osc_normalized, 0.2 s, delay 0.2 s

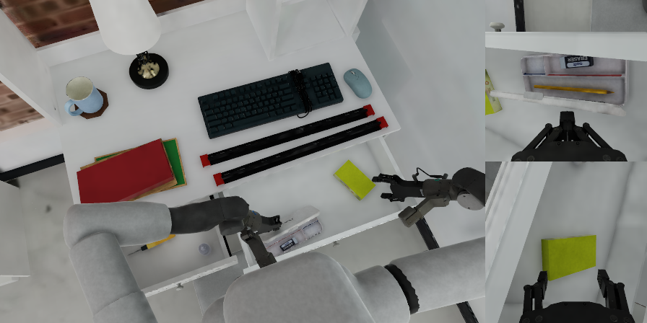R 214 -453 -54, 43 51 -74, 71 31 63, 66. L 210 -103 -60, -17 -50 -85, 0 86 -50, 0. Camera 105 44 1028, 30 -11 -95, -34 -94 0

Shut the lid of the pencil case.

[0.000, 0.000, 0.000, 0.000, 0.000, 0.000, -0.81, -0.056, -0.011, -0.103, 0.000, 0.000, 0.000, 1.00]
